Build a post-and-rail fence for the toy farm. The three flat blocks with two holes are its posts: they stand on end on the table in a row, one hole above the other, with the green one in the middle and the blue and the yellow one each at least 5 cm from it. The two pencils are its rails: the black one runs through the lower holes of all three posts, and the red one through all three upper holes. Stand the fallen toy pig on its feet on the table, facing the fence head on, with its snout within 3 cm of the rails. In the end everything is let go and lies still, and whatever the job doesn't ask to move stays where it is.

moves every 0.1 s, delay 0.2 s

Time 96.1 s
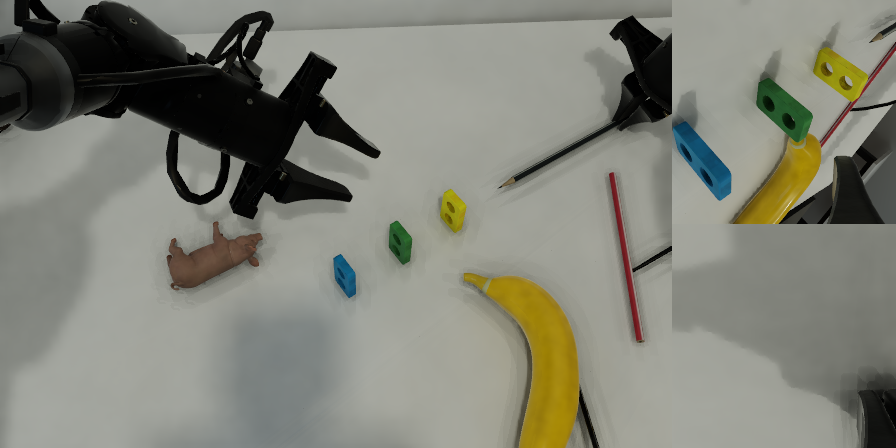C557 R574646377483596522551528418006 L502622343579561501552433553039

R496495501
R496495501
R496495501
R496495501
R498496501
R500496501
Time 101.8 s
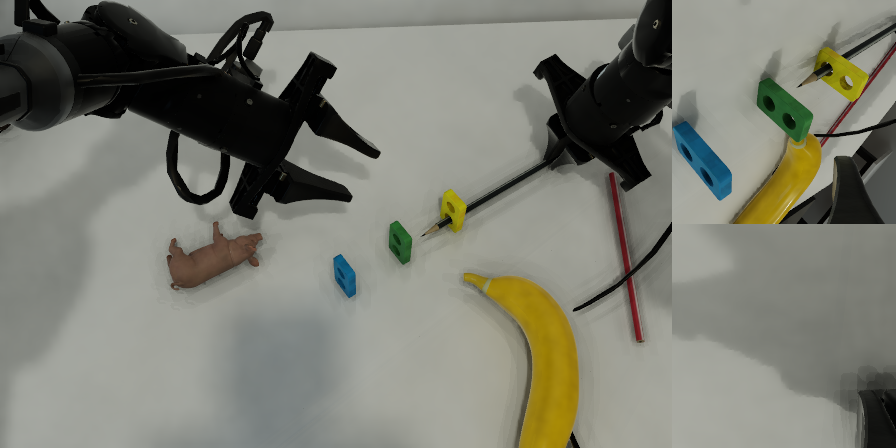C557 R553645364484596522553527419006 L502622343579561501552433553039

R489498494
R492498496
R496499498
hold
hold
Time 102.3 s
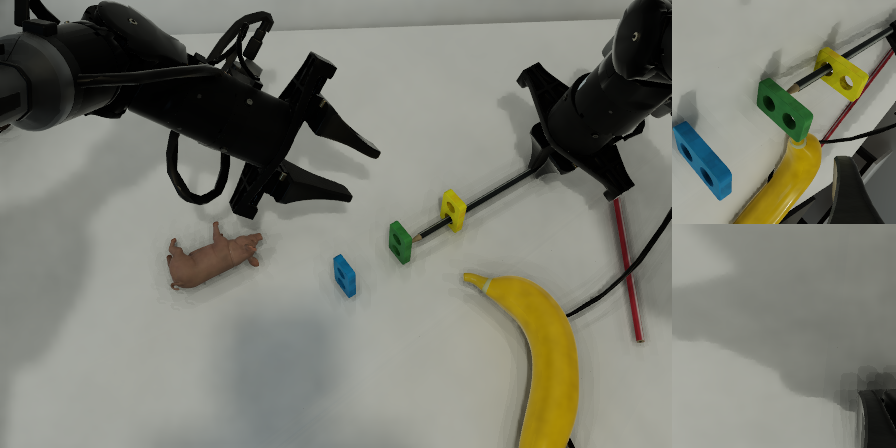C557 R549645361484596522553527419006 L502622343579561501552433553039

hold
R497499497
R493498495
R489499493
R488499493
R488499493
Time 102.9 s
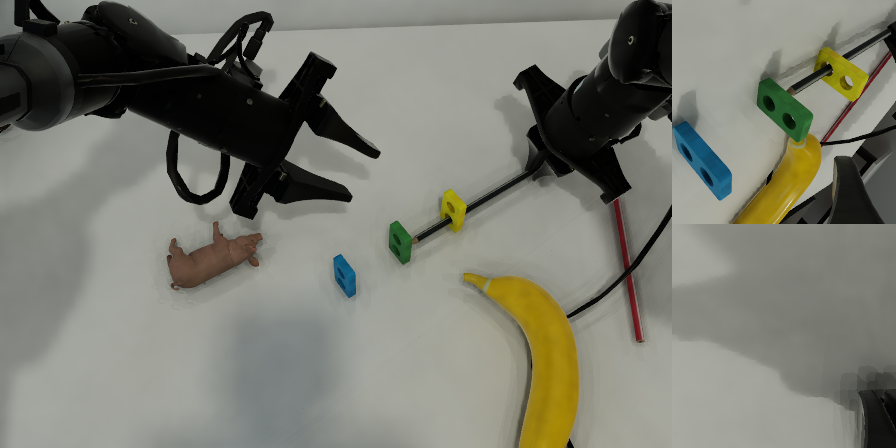C557 R548645360484596522553527420006 L502622343579561501552433553039

R488499493
R488499493
R488500493
R489500493
R489500493
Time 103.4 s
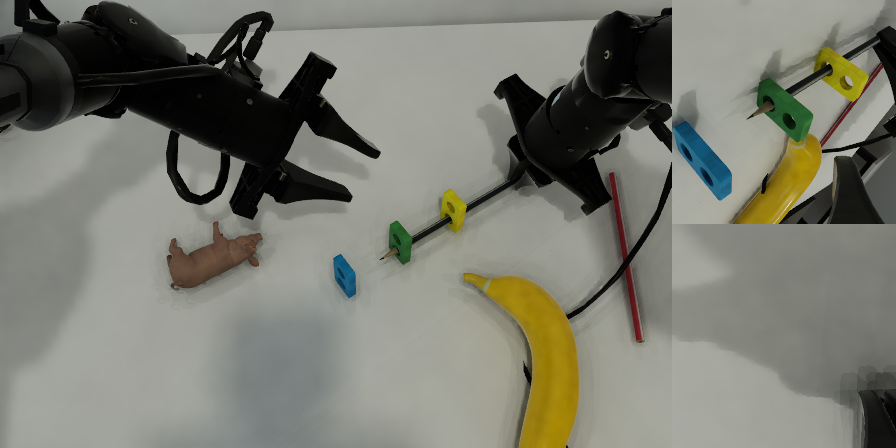C557 R543645357484596522553527419006 L502622343579561501552433553039

R489500493
R488499493
R488499493
R488499493
R492500495
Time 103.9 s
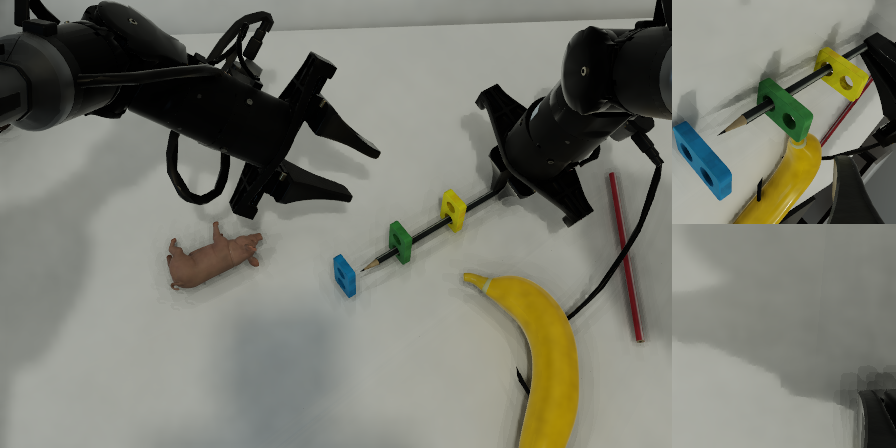C557 R538645354485596522553527419006 L502622343579561501552433553039

R496500497
hold
hold
hold
R496500498
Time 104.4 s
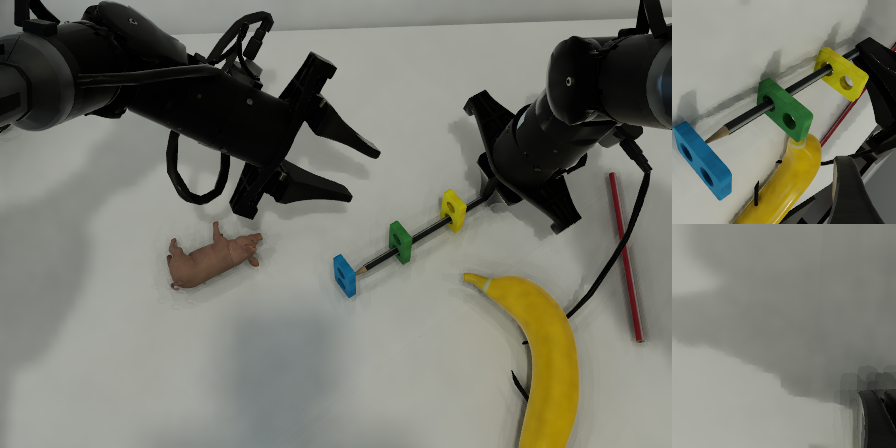C557 R536645352485596522553527419006 L502622343579561501552433553039

R493500496
R490500494
R489499493
R489499492
R489500493
R493500495
R497500498
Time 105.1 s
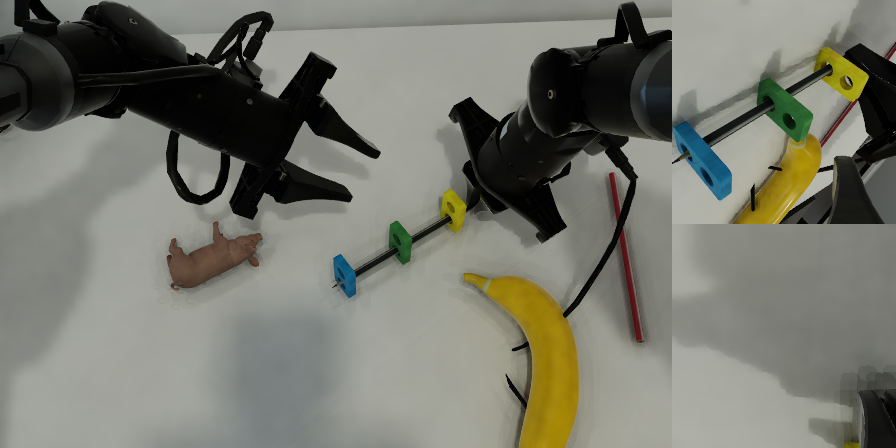C557 R532644350485596522553527419006 L502622343579561501552433553039

hold
hold
hold
R500500500500500500517
R500500500500500500517
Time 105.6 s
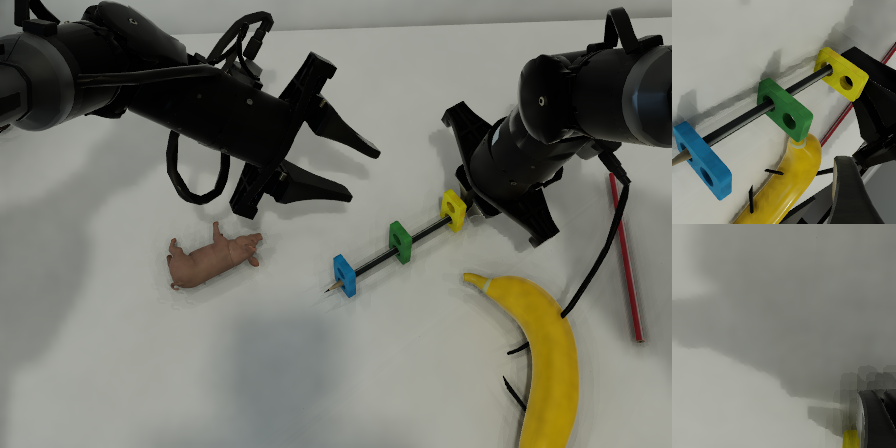C557 R531644349485596522553527419006 L502622343579561501552433553039

R500500500500500500511
hold
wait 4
R502489501
R504478502
R523476506500488494500
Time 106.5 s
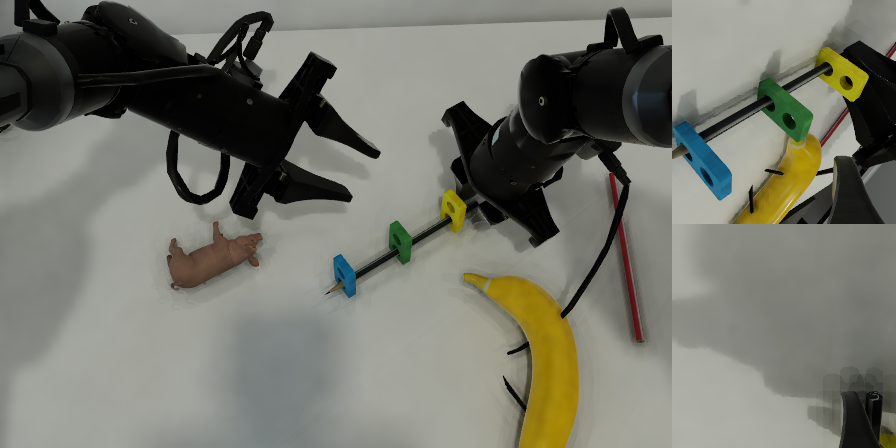C557 R531644349485596523553527420021 L502622343579561501552433553039

R541478509500476488500
R555488511497465484500
R559495510495460482500
R558501509492457484500
R557507507489457485500
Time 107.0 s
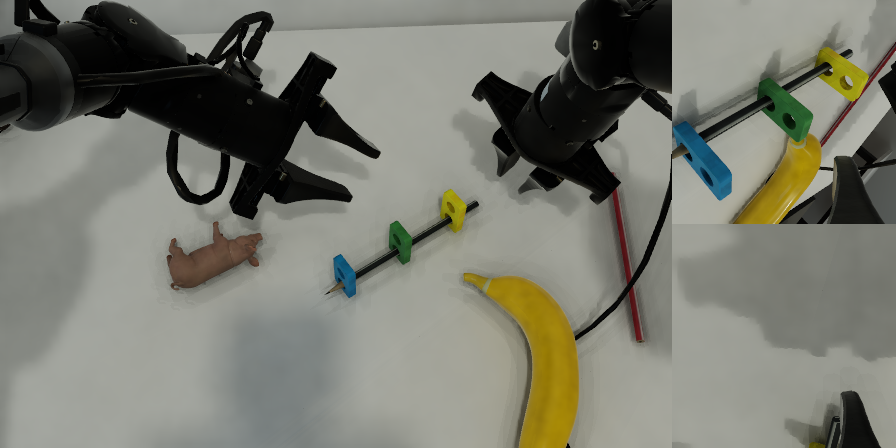C557 R542636353490597520574521436021 L502622343579561501552433553039

R550510505488462489500
R544511504489467491500
R532512502490476495500
R523512500492484497500
R513508499494491499500
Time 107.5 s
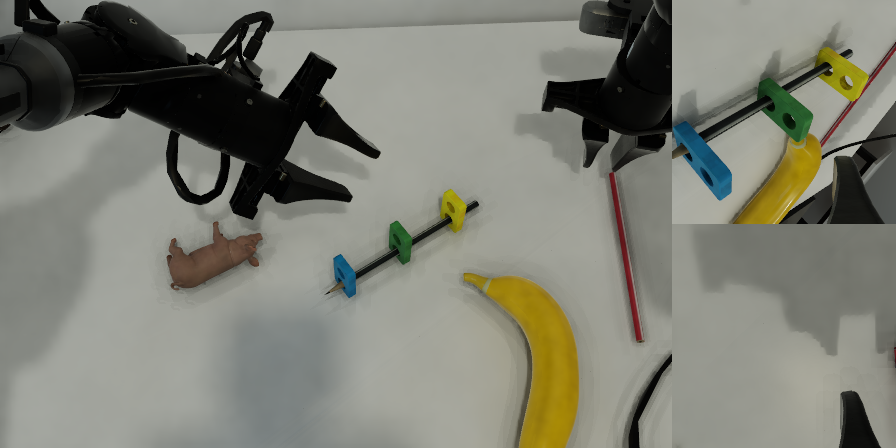C557 R563638358498600507598503482021 L502622343579561501552433553039

R507505498496496499500
R504503498497498500500
R503502498
R502502498
R502502498
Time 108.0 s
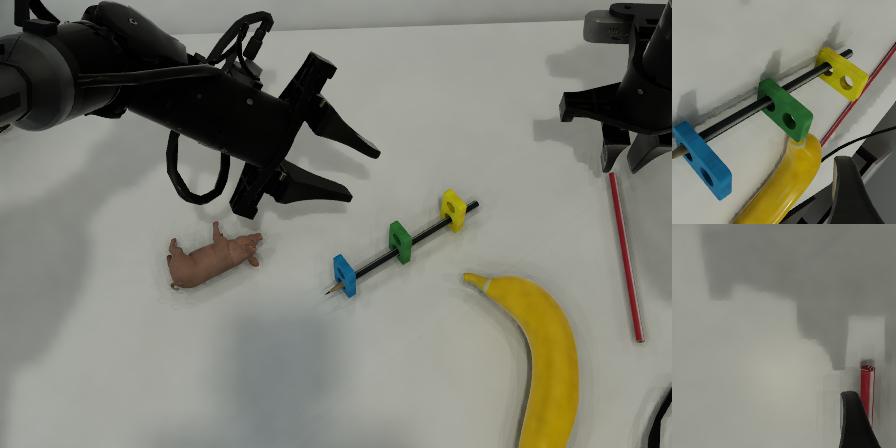C557 R566640358499600502600501492021 L502622343579561501552433553039

R502502498
hold
hold
hold
hold
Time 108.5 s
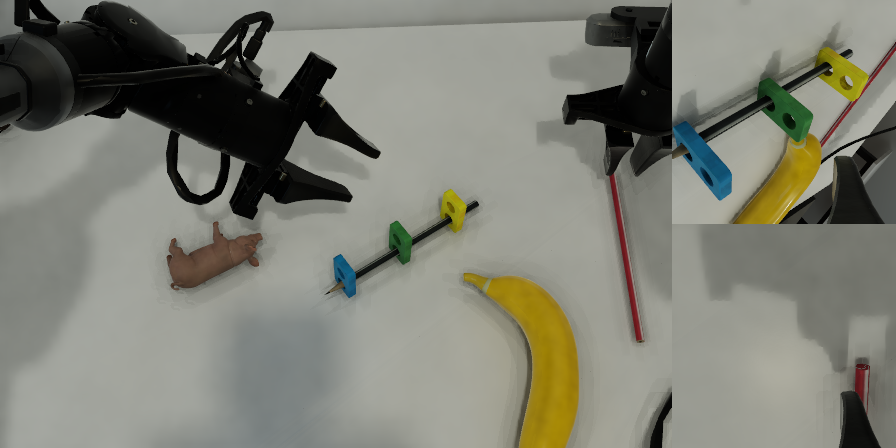C557 R567640357499600500600501493021 L502622343579561501552433553039

hold
R499504500
R499509501
R499514501
R499518500
R499517501
R499515501
R499509501
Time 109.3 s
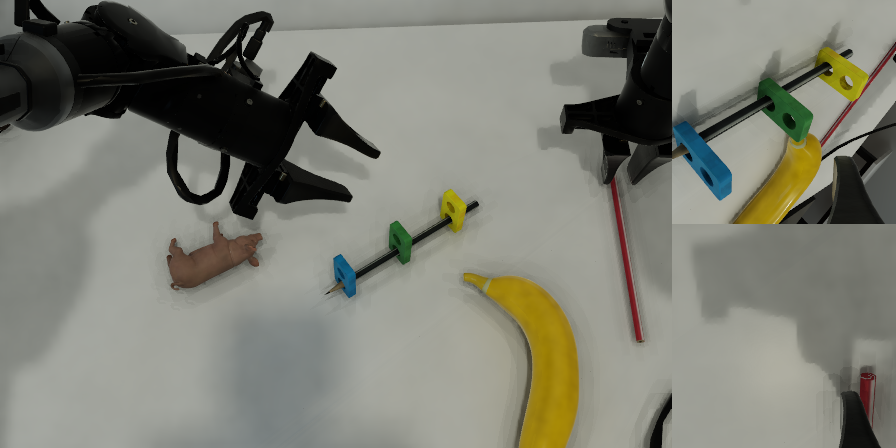C557 R567644357500600498600500493021 L502622343579561501552433553039

R499505501
R499503501
R499503501
R499503500
R499502500
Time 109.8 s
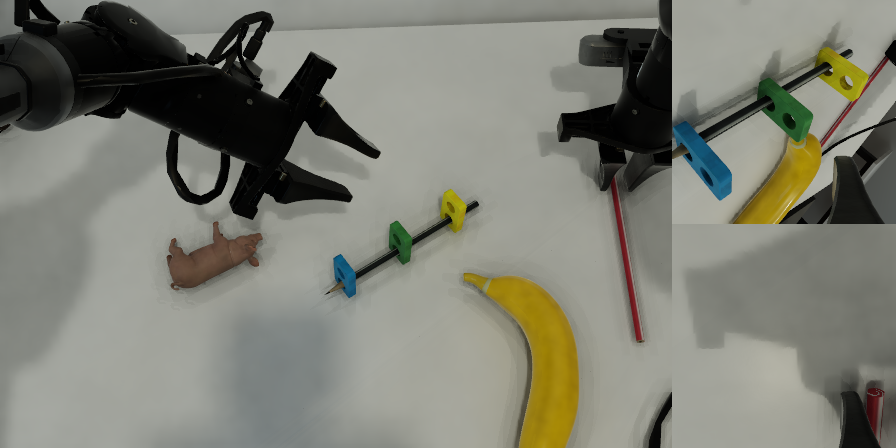C557 R567646357500600499600500493021 L502622343579561501552433553039

R499502500
R499502500
hold
hold
hold
R499501500
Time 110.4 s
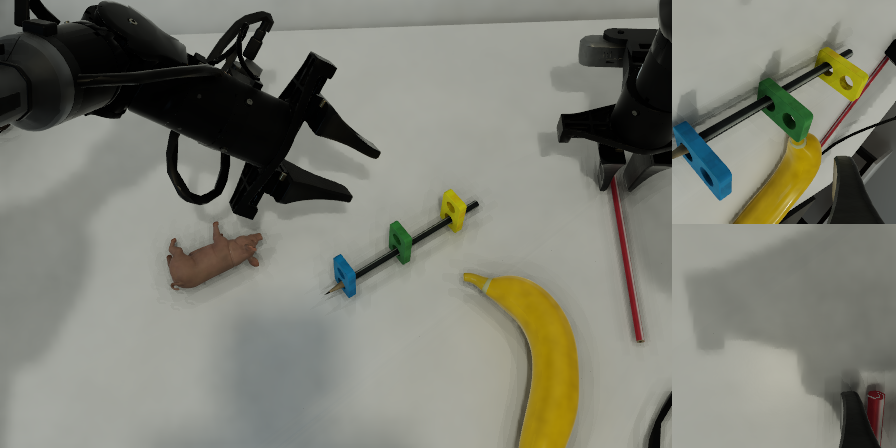C557 R568647357500600499600500493021 L502622343579561501552433553039

R499501500500500500479
R499501500500500500479
R499501499500500500492
R500501499500500500495
R500501499500500500495
R500501499500500500495
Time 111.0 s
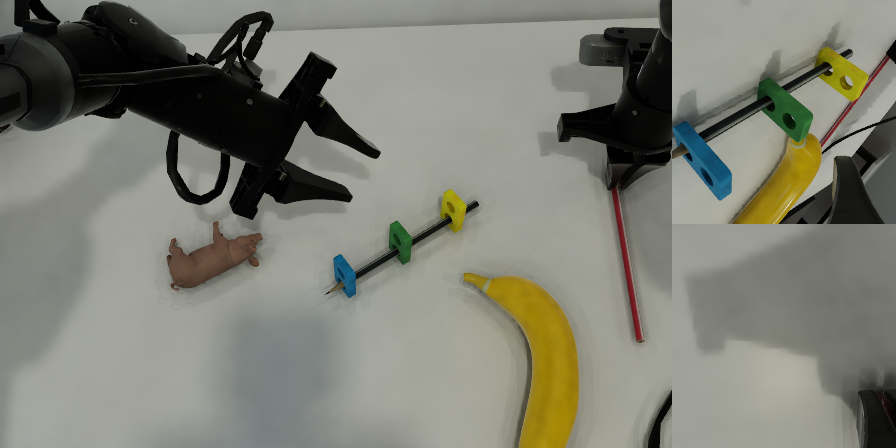C557 R568647358500600500600500493006 L502622343579561501552433553039

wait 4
R501491501501503500495
R503481504503505501495
R511474517506518505495
R518468531509531509495
R525470542510542512495
R527474545509546514495
R525483542507545516495
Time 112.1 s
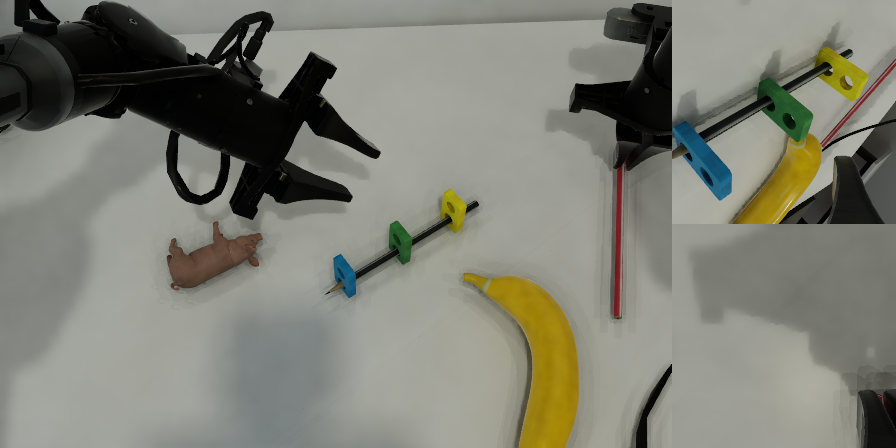C557 R571642364495600508596507473006 L502622343579561501552433553039

R522488540505543517495
R514494533503535516495
R507497527501529514495
R497497511500517508495
R490494499501508504495
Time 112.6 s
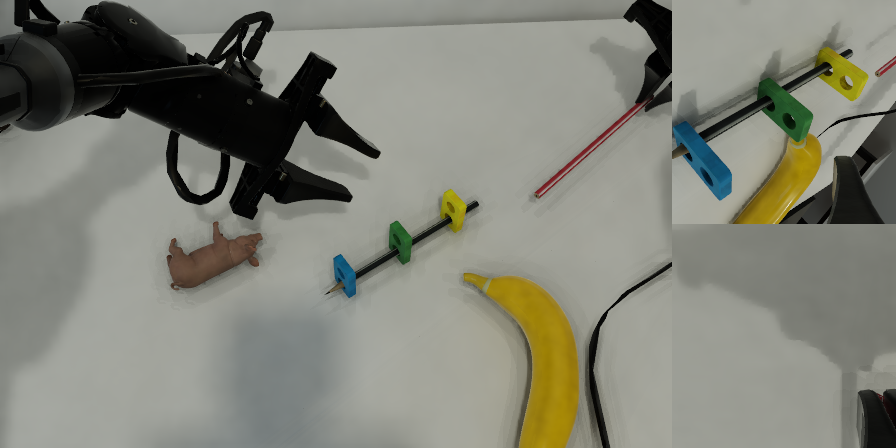C557 R579640379485597521562526426006 L502622343579561501552433553039

R487492493501503500495
R486490492
R487488496
R491488497
R495488499
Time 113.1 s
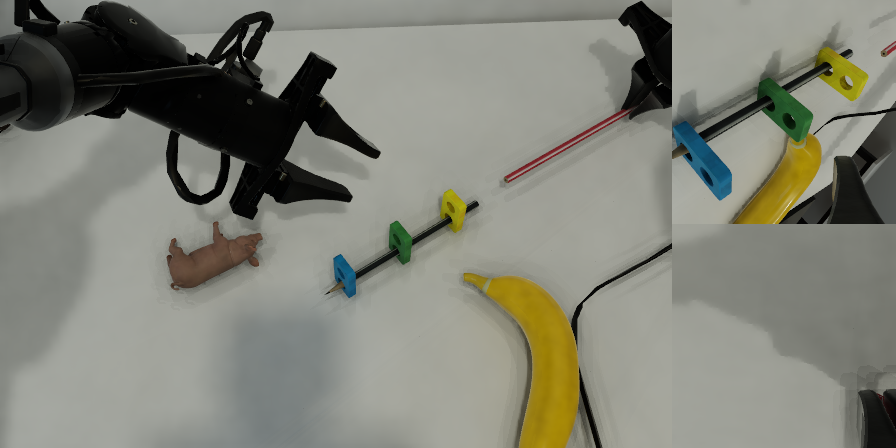C557 R575642378483596520552526419006 L502622343579561501552433553039

R498489500
R499488502
R500488502
R500488502
R500488502
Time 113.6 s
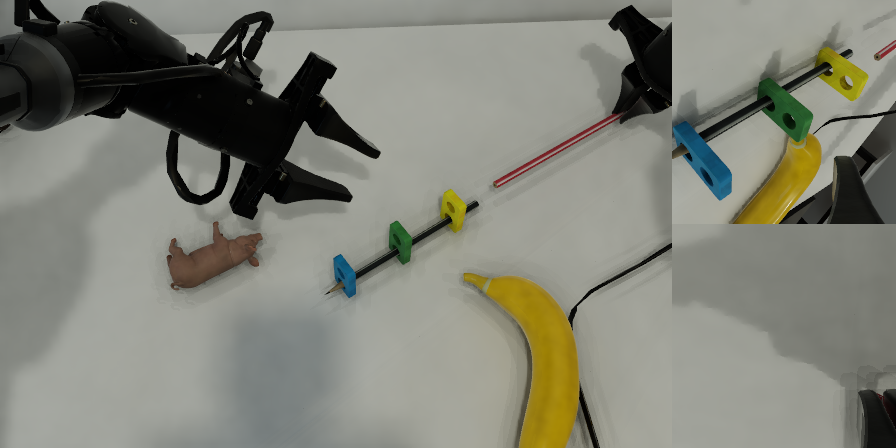C557 R573642376483596521552526419006 L502622343579561501552433553039

R501489502
R501491502
R500494501
R500497501
hold
hold
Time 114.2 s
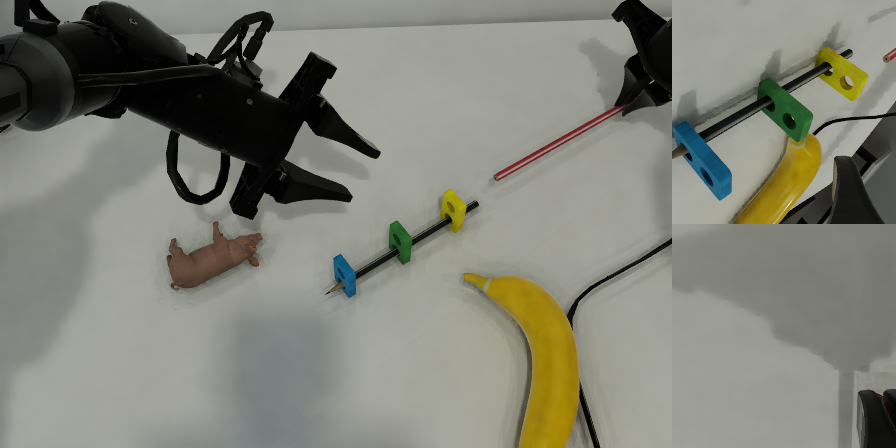C557 R573640377483596522551528419006 L502622343579561501552433553039

hold
hold
hold
hold
hold
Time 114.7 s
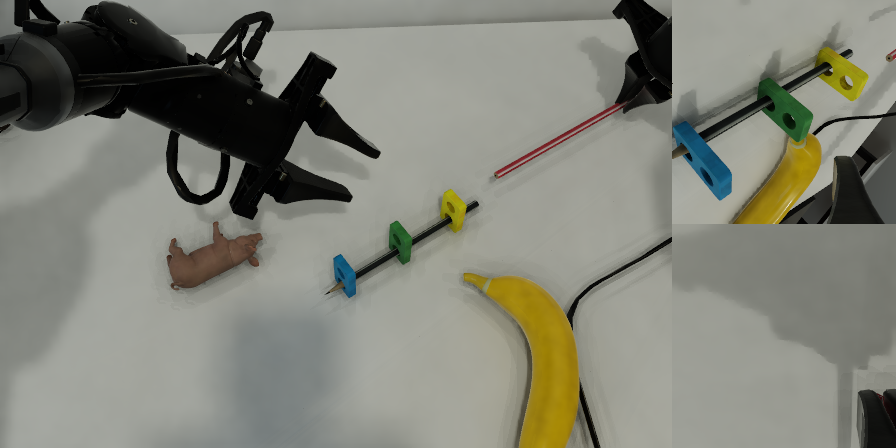C557 R573639377483596523552528419006 L502622343579561501552433553039

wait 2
R497501498
R493502495
R491503493
R490504493
R491504494
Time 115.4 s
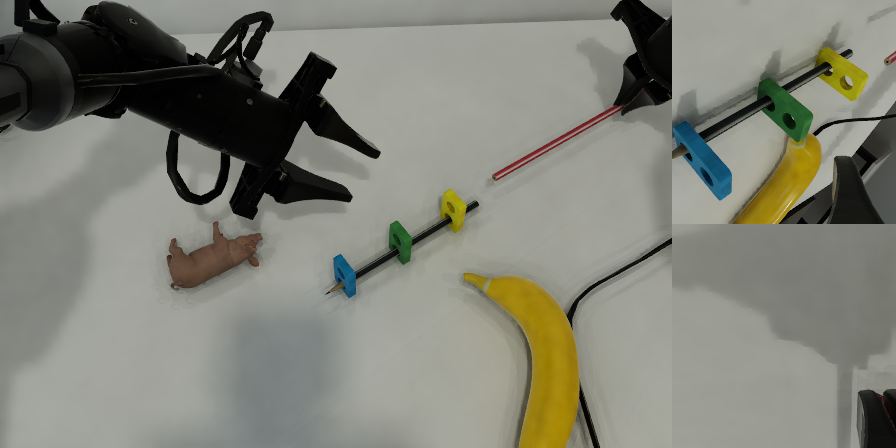C557 R572639376483596522552527419006 L502622343579561501552433553039

R491503495
R491502495
R491502495
R495502497
R498502499
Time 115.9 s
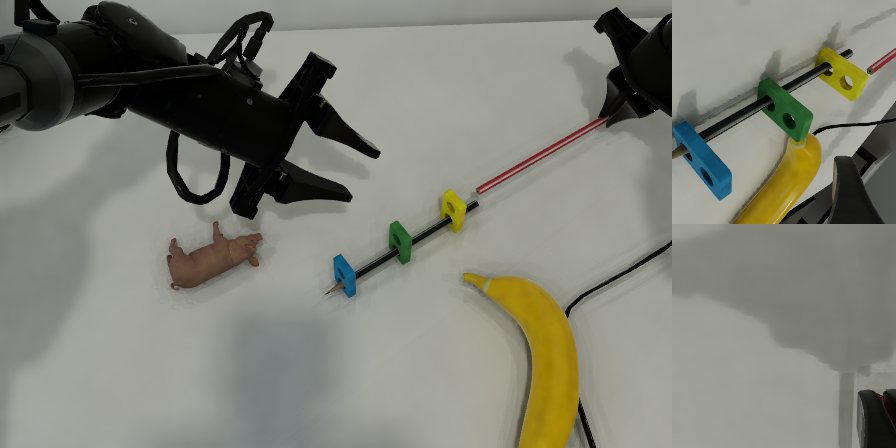C557 R568640373483596521552527419006 L502622343579561501552433553039

hold
hold
hold
R499501500
R496501498
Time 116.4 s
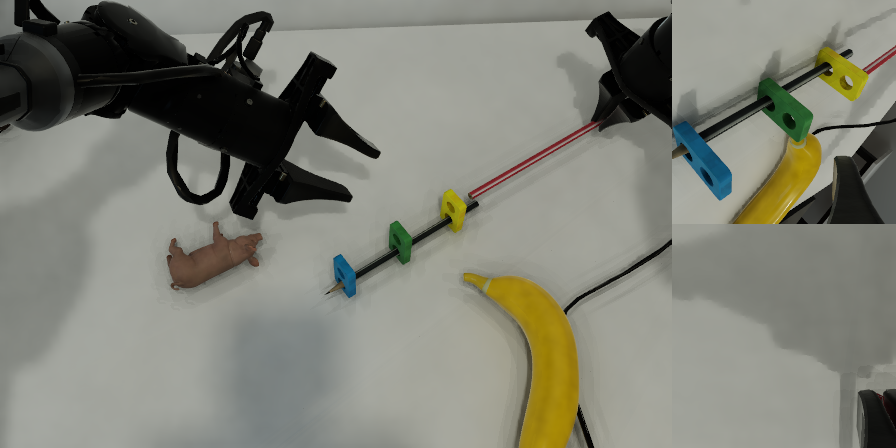C557 R566640372483596521552527419006 L502622343579561501552433553039

R494501497
R493501497
R495501498
R497500499
hold
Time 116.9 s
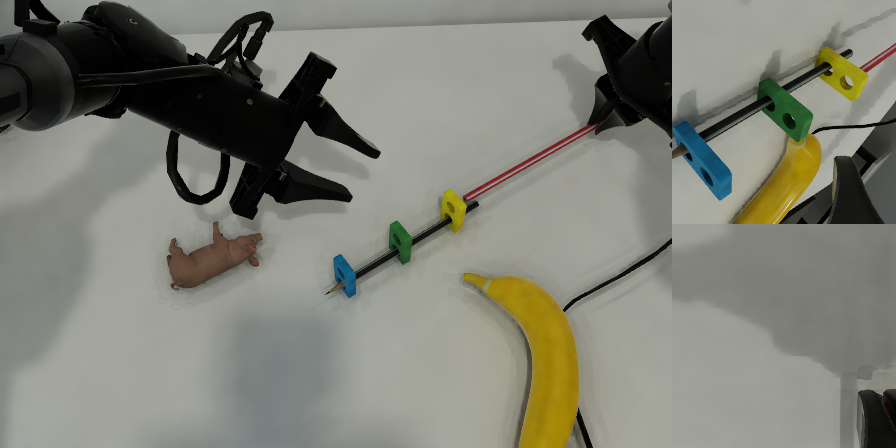C557 R565641372483596522552528419006 L502622343579561501552433553039

hold
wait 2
R497500498
R494500495
R491500494
R490500493
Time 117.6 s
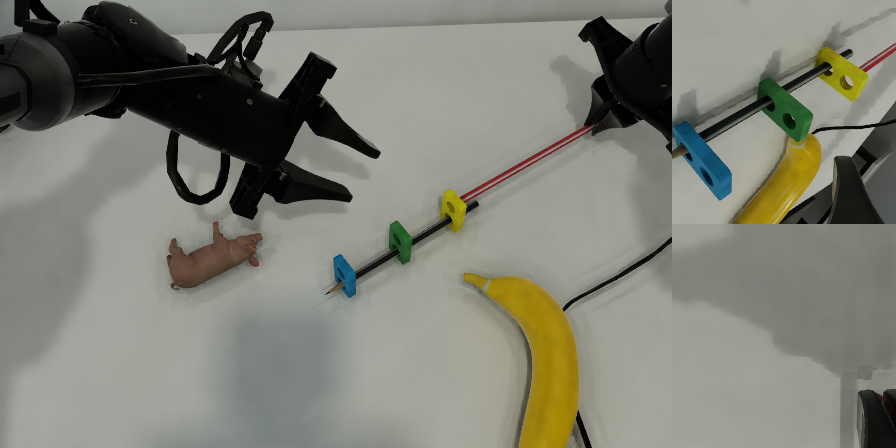C557 R564640371484596522552528419006 L502622343579561501552433553039

R490500494
R490500494
R493500496
R496500498
hold
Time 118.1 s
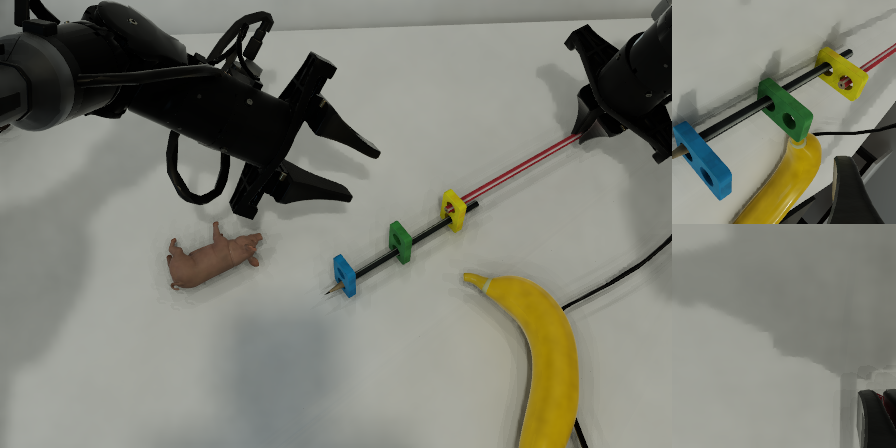C557 R560640368484596522552528419006 L502622343579561501552433553039

hold
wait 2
R497500498
R493500495
R490500493
R488500493
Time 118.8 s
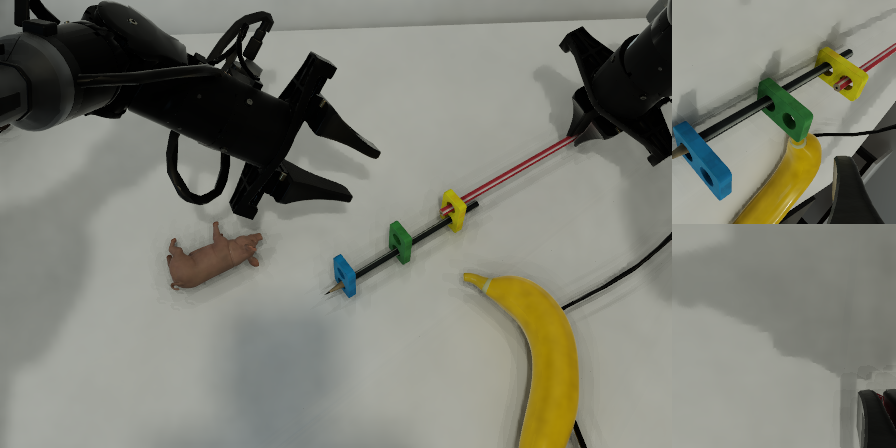C557 R559640367484596523552528419006 L502622343579561501552433553039

R488499493
R488499493
R488500493
R488500493
R492500496
